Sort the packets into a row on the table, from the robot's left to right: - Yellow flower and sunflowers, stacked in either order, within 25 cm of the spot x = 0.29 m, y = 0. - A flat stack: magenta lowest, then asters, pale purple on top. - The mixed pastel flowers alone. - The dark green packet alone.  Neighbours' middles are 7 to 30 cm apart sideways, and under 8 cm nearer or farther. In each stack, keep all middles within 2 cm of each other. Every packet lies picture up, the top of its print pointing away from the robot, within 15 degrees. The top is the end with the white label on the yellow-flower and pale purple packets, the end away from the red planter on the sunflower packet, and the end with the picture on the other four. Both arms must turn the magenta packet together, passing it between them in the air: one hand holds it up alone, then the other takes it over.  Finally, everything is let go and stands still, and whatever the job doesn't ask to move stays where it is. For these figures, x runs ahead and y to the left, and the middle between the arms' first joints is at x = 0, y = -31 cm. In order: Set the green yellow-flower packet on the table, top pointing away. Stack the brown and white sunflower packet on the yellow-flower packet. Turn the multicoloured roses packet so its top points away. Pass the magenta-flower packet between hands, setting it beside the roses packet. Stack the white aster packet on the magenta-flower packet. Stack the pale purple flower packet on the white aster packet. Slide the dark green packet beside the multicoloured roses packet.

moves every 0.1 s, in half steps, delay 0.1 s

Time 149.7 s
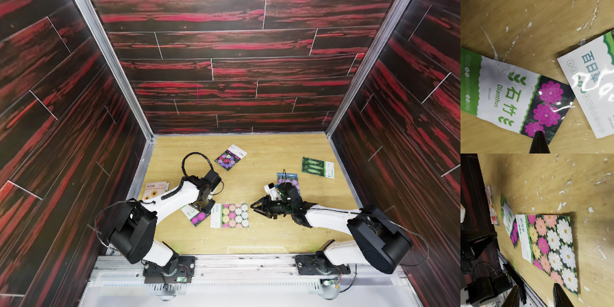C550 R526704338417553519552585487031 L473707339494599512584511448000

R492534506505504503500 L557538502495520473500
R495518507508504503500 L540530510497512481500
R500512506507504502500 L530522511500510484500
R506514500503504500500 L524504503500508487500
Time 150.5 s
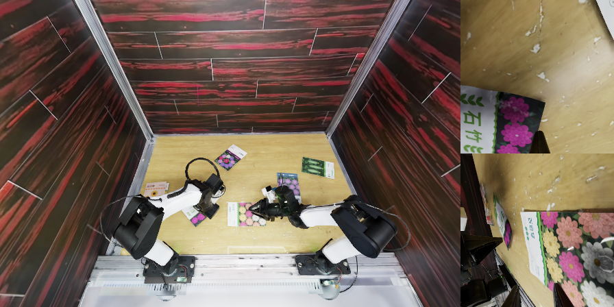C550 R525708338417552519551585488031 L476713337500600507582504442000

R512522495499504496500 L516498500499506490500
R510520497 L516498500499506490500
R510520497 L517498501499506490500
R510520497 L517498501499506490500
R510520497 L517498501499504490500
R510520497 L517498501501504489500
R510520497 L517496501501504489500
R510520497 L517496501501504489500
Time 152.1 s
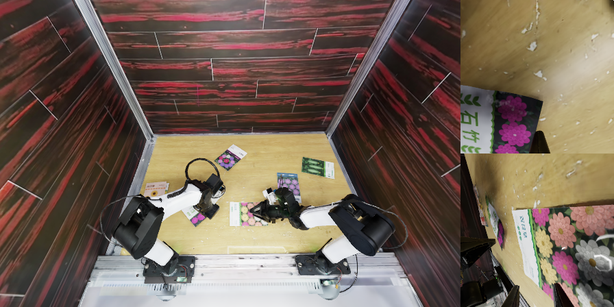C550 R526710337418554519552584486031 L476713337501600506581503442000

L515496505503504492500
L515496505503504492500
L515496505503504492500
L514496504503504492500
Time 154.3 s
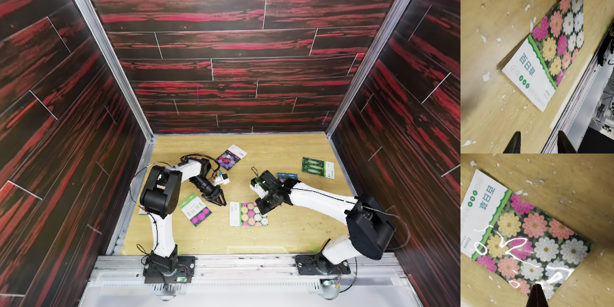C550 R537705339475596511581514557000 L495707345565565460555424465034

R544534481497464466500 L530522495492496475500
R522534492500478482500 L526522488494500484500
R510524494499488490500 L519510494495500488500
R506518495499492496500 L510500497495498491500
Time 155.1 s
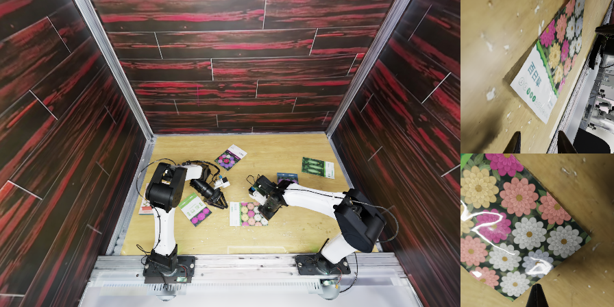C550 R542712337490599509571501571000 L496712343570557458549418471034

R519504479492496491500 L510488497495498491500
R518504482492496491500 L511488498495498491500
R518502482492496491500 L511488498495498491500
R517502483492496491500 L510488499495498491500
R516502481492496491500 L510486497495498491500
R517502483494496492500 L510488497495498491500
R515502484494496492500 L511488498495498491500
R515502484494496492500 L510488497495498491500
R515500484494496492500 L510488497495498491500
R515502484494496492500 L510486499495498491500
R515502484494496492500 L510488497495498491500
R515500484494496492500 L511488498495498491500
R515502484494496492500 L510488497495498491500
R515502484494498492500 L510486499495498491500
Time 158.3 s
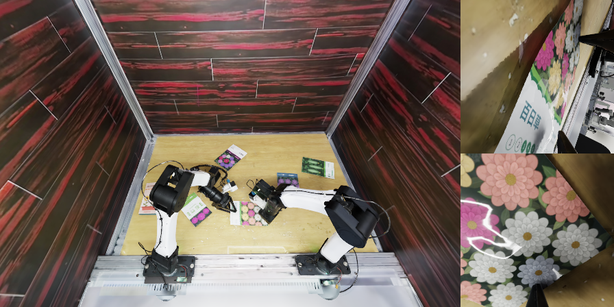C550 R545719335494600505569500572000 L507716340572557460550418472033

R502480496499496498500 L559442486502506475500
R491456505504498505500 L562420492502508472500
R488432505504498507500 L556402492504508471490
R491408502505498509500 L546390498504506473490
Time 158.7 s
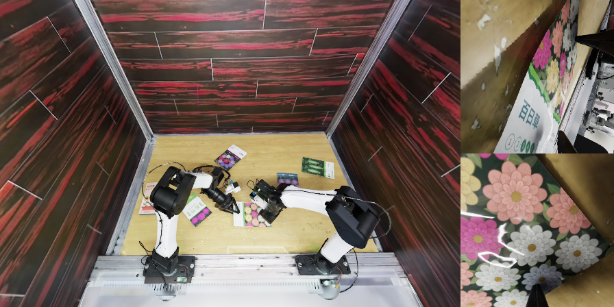C550 R545717336496600506569498572000 L513712337573554458546416471030

R507392486502498506500 L531390497502502477482
R525390471 L525394492499500483487
R534392463493508498500 L524402488497500484487
R534392463490518498500 L524408485497502484494
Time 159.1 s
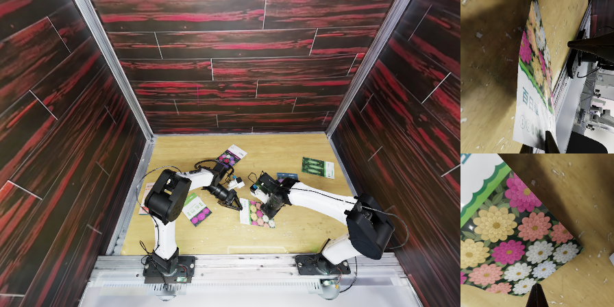C550 R545701336490599512570498572000 L515701337575552459542415470007

R522396476485542497500 L515430495494502484493
R511402485479564494500 L504452505491500487500
R502410493479574497500 L491460511491500487500
R503424495480578498500 L483462514490500485500
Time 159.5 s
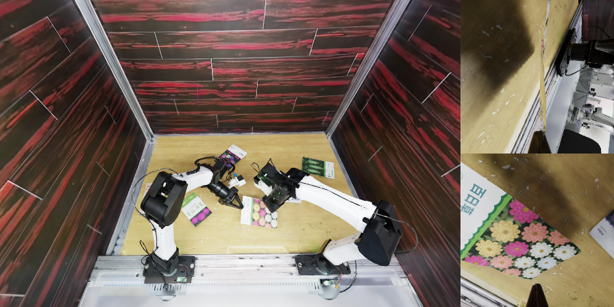C550 R543685338490599512584502555000 L515695336576550457541413472002

R510450487483560499500 L480462517491500484499
R513464484486544499500 L482460513493502482499
R513480484487528498500 L490466503494502484499
R510488487490516498500 L497472500495502485499
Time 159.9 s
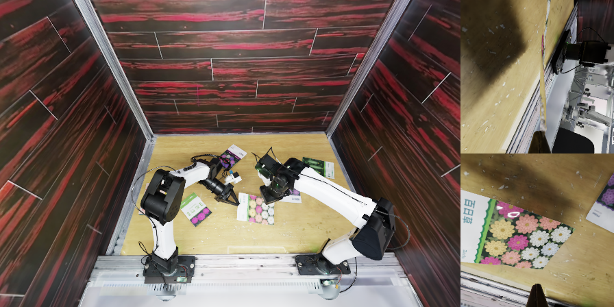C550 R542679338490599511594506533000 L511693339577547456540412475001

R514502483489510496500 L499484490492502488499
R520512475486506493500 L498494486489502491499
R520512475488504492500 L501494489489500491499
R520510477488502492500 L501494492492498491499
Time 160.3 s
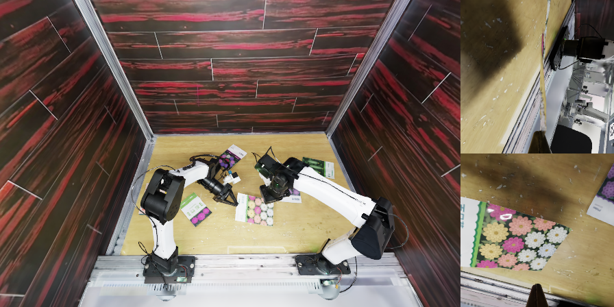C550 R542680338491599509595506530000 L510693338576546454539411477001

R516502481490502495500 L503490495494498490499
R514500483492502494500 L506488498494498490499
R514500483492502494500 L506484500497498490499
R514500483492502494500 L506484500497498490499
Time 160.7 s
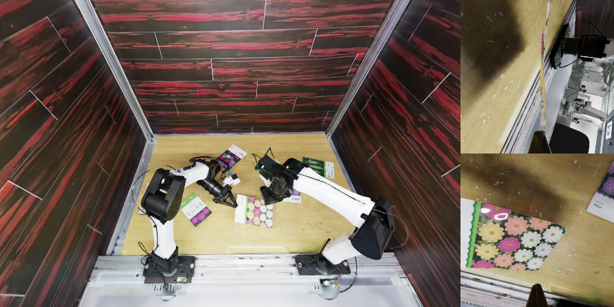C550 R542681337492599508595506529000 L509693337576545454540411478001

R515500484492502494500 L506484500497498490499
R515500484492502494500 L506484500497498490499
R514500485493502495500 L506484500497498490499
R511500488495500497500 L506486500497498490499
R511500488495500497500 L504490502498500494499
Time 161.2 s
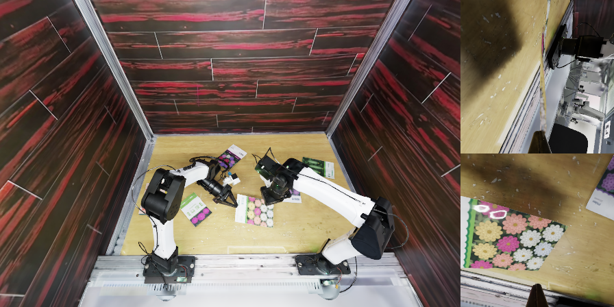C550 R543681337493599507596505529000 L510692337578543454537410479001

R511500488495500497500 L503494500
R511500488495500497500
R511500488495500497500 L503498503
R511500488495500497500 L503498503
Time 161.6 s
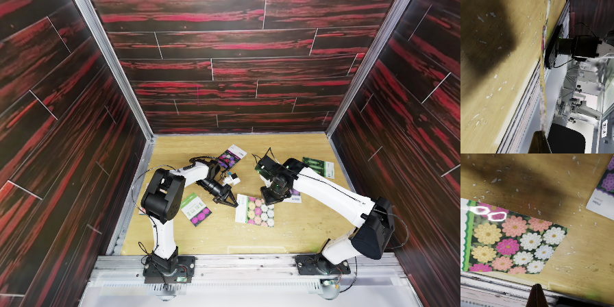C550 R543681337493599507596505529000 L510692336578542453537409480001

R509500489495500497500 L503498503
R506498492 L503498503
R505498496 L503498503
L503498503
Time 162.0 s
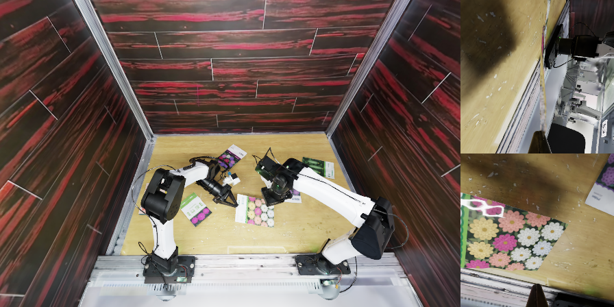C550 R544681335494600505596504529000 L510692336578542453537409480001

L503498503
L503498503
L503498503
L503498503
hold
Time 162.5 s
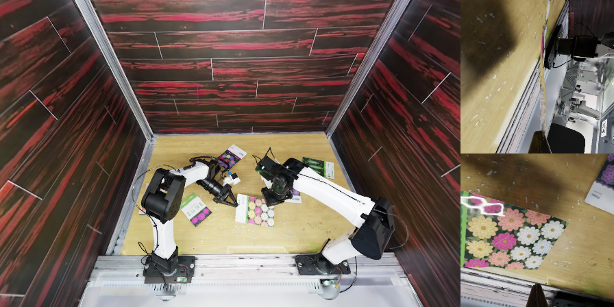C550 R544681335494600504596504528000 L510691337578541453536409480001

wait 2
L512468508511502507499
L523436515522502513499
L526398515527496535499
L522372505530490553499
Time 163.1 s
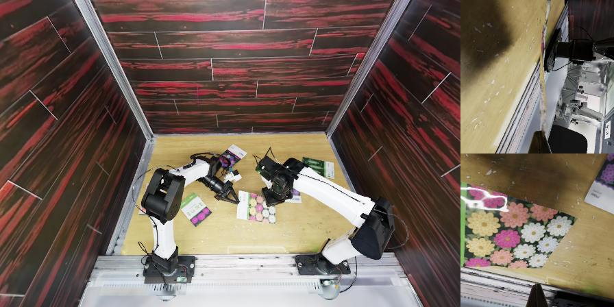C550 R545681335495600504596504528000 L513685340576547456539412474001

L503346492532472568499
L483342483532452575499
L468368493533428566499
L464392510541410554499
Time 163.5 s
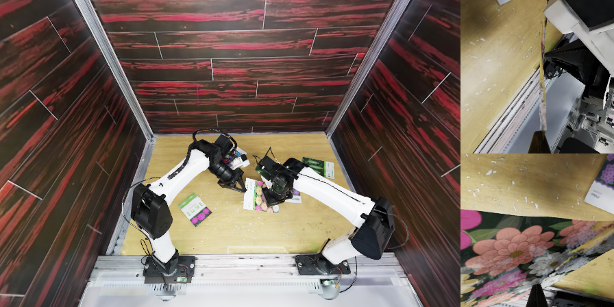C550 R545681335494600504596504528000 L517658338564574477565433465001

L470442533540396534499
L478472561547384521499
L491480582547380497499
L500474592547380481499
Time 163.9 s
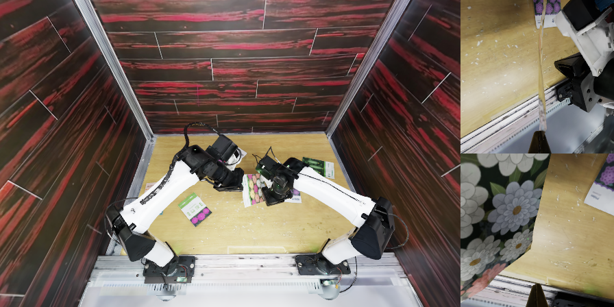C550 R544680336494600505596504528000 L513653336552585513586450488001

L511468593545396467499
L516464589543412461499
L519482581537430463499
L524494571531444466499
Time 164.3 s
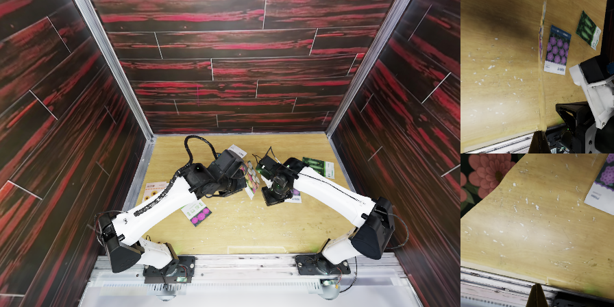C550 R544680336494600505596504528000 L515656343547578541583445512001

L524500561528454468499
L521500553528460468499
L519498547528462465499
L518498543528464465499
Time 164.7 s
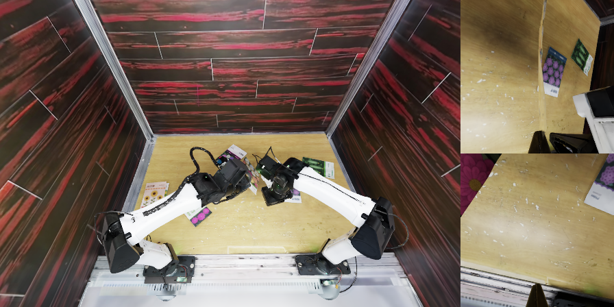C550 R544680336494600505596504528000 L518664348544572554574437523001

L514492538527464464499
L511486535528464463499
L508484530527464461499
L505486527527464461499
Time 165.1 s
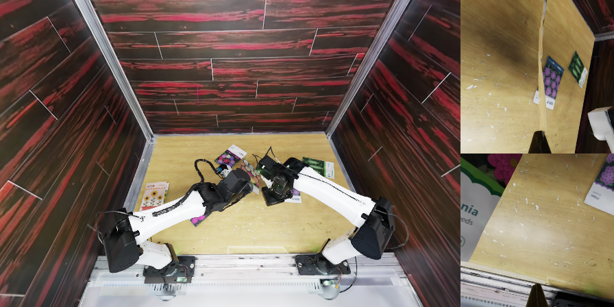C550 R544680336494600505596504528000 L520672350544565562566430528001

L500482524526464459499
L495482522526464457499
L490480519526464457499
L486478517525464455499
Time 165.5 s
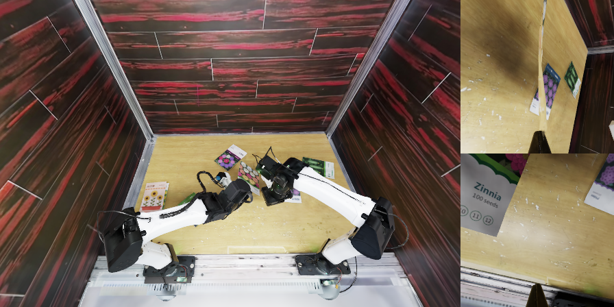C550 R544680336494600505596504528000 L520678350543560568557424531001

L483474514523466454500
L482472513523466454499
L477474510523466454499
L474474506522466452500
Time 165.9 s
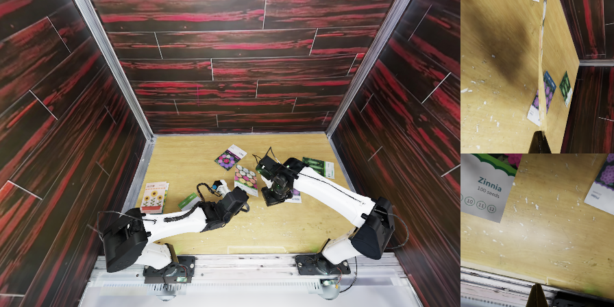C550 R544681335494600505596504528000 L518684349542551575543416533001

L467474505521466451500
L464472501521466451500
L462478501521466453500
L460490500518468456500
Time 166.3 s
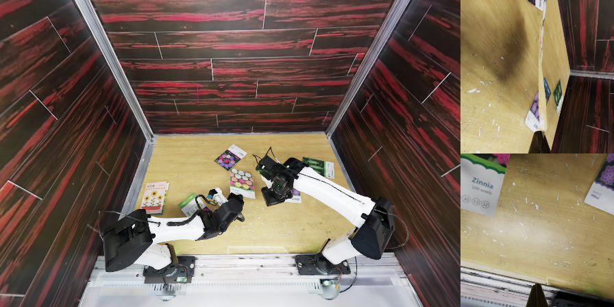C550 R544681335494600505596504528000 L513689347540544580529411534001

L463496503517470459500
L469500503516474463500
L477508510515478469500
L480510517513480473500
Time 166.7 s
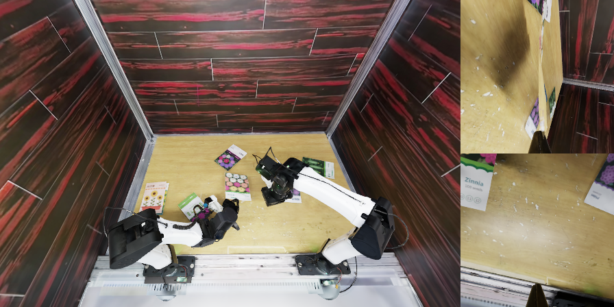C550 R544681335494600505596504528000 L509696345538539584519408534001

L486512517512484474514
L490510513510486475505
L497500515507486478500
L506492519503488482500
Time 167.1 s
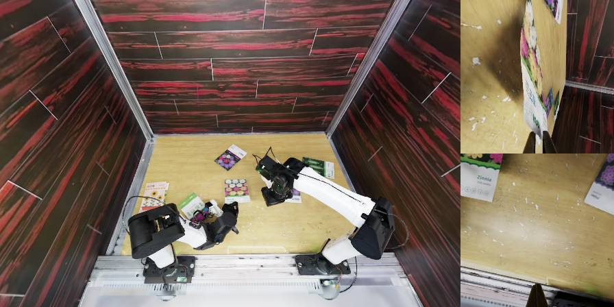C550 R544681335494600505596504528000 L509704345537539584517408535005

L505496515498488486510
L502508511492488491510
L499504498491492492514
L498490491489494491509
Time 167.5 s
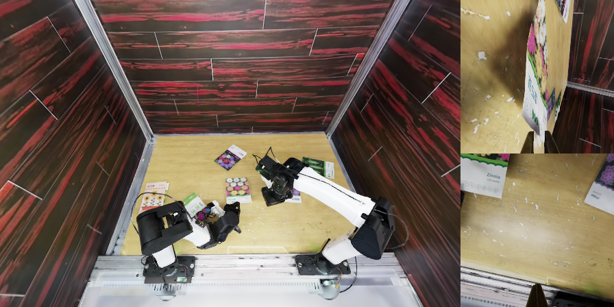C550 R544681335494600505596504528000 L511708346537543582515410540015

L480488483493492495510
L466488476496490498506
L463482472497490500506
L460482466498492501500
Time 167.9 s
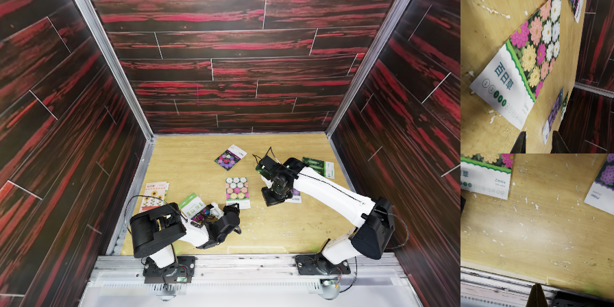C550 R544681335494600505596504528000 L509708342537549579517413546026

L475452474503492497500
L487428482506492492500
L487436490506492495500
L486448496506492498500
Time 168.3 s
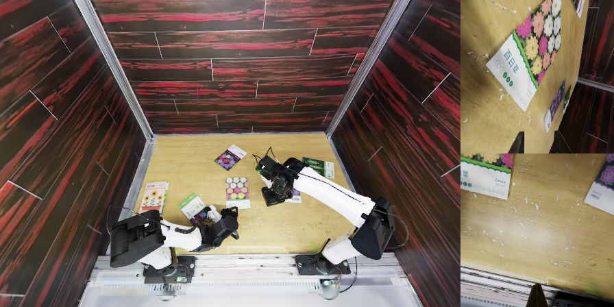C550 R544681335494600505596504528000 L509701337540550577517413547027

L467498499501490510500
L453538498497490518500
L462534501499490514500
L470522502501490507500
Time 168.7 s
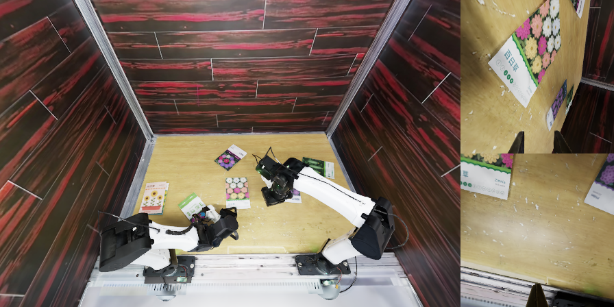C550 R544681335494600505596504528000 L506703336537554576523416549027

L480504504506490500500
L485494507507490496500
L485492507507490496500
L485492507506490495500
L485492507506490495500
L485492507506492495500
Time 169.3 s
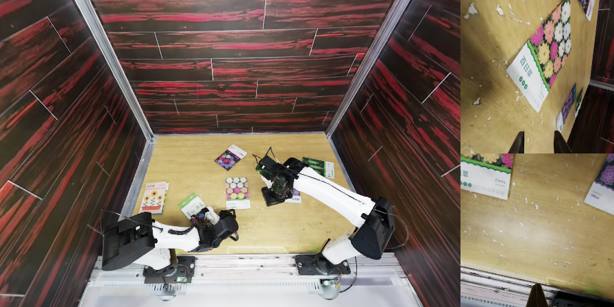C550 R544681335494600505596504528000 L505706335535557575526418551027

L487490509507492496500
L487490509509492495500
L487490509509490495500
L487490509509490495500
L487488509509490495500
L487488509509490495500
R487494506512488508514 L492458528513490494500
R474488512524476513505 L496426545519490494500
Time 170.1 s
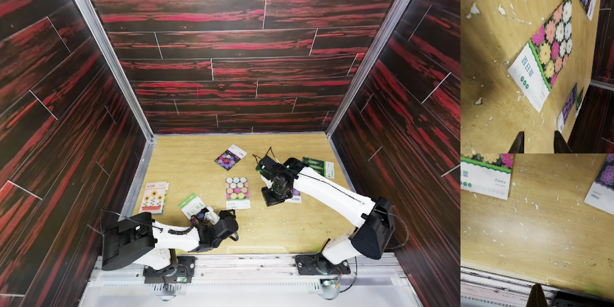C550 R544681335494600505596504529002 L504706335535557574526418551027

R456502514539452514507 L479416571521494519500
R442510515550432515500 L464414584521500540500
R429522516562414510510 L434434586510510567491
R418524521567404508508 L412452578499520588491
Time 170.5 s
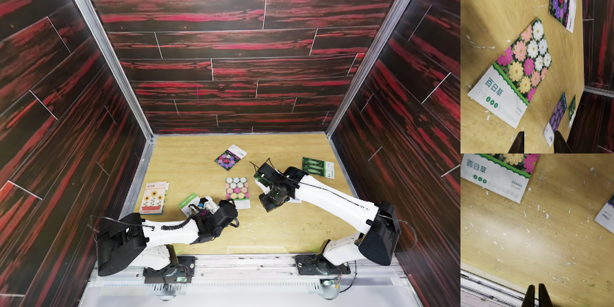C550 R540686333488598516583501556009 L501695348526557578536419546024

R399532526574396503512 L394480564481532598488
R384536533574396500509 L385502553468540604493
R365524533579398501513 L374520537457550600492
R353514534584400499509 L370528527449556594495
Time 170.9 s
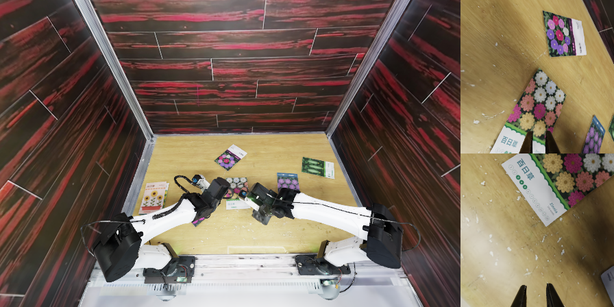C550 R527697332477592533542478588023 L485692361506574568572450548010

R337498528588402501511 L367528511446564578490
R328484523590406504507 L369526504442568565494
R303456521596414507500 L373534490442574549500
R283436517600420512500 L377542482440576538500
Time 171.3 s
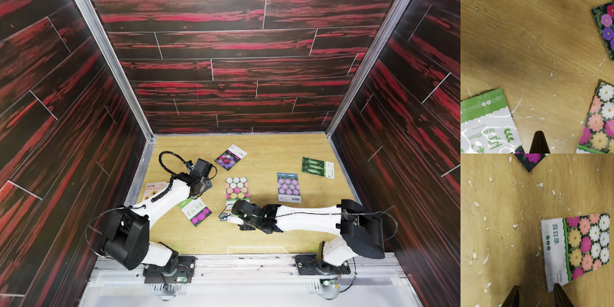C550 R506703332460578548493445583032 L463697364493591542593491535000

R293436511593432513500 L394544475447574521500
R308434506587442515500 L410540475454570511500
R359448507567462514500 L442542478470556502500
R397466509552474511500 L466546485480544498500
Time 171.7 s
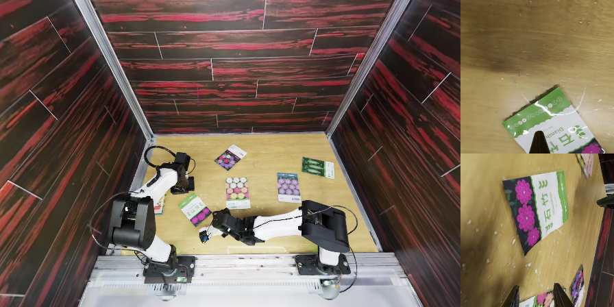C550 R480705331443560557466420550032 L446705360497599516600502508000

R446490517531488508500 L489540496492530499500
R477508525516496507500 L497538503497520500500
R489504518509500508500 L498530507501512502500
R490500506506502508500 L496520511504506502500
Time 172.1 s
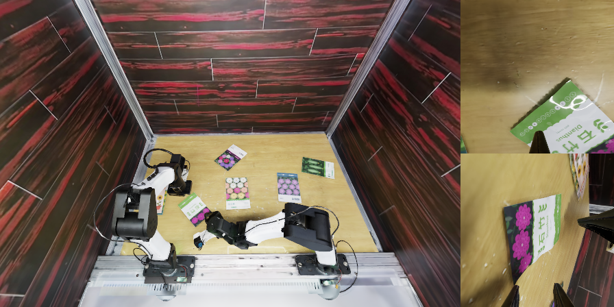C550 R476708332441555559461417539032 L446710359502600509600498494000

R497502503505502503500 L493514501501502504500
R500506500503502500500 L490510488497500505500
R500504503 L487508488498498507500
R498502504 L487508490498498507500
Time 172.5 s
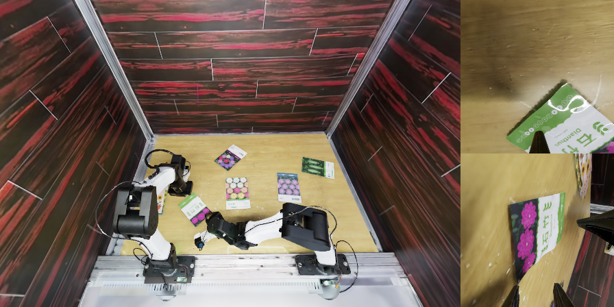C550 R476709332442555559460417539032 L447711359504600508600497492000

R498502504 L486508493501498507500
R498502504 L486508493501498507500
R497500503 L488506495501496507500
R497496503 L486506496501496507500
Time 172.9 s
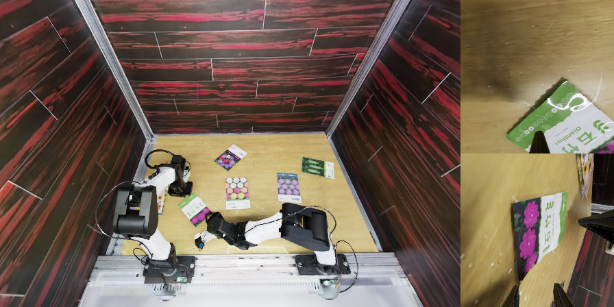C550 R476710332442556560460417539032 L447711358504600508600497492000

R497496503 L486506496501496507500
R497496503 L487506498501496507500
R497496503 L487506498501496507500
R497496503 L487506498501496507500
R497496503 L487506498501496507500
R497496503 L487506498501496507500
R496496501 L487506498501498507500
R496496501 L489504499502498506500
R496496501 L491502502502498506500
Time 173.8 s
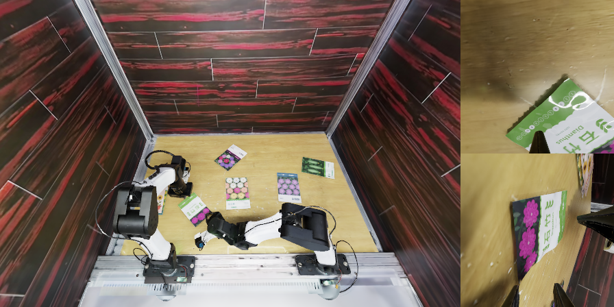C550 R476710332442555560461417539032 L446712357503600506600498492000

R496496501 L493500504
R497498500 L493498504
R497498500 L494498505
R497498500 L495498504
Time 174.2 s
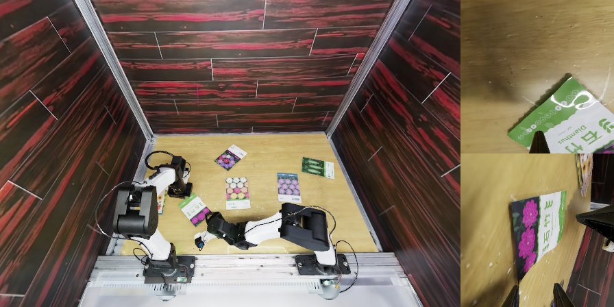C550 R476710332442555560461416538032 L446712357502600506600499492000

L495498504
L495498504
L495498504
L495498504
L495498504
L498498504
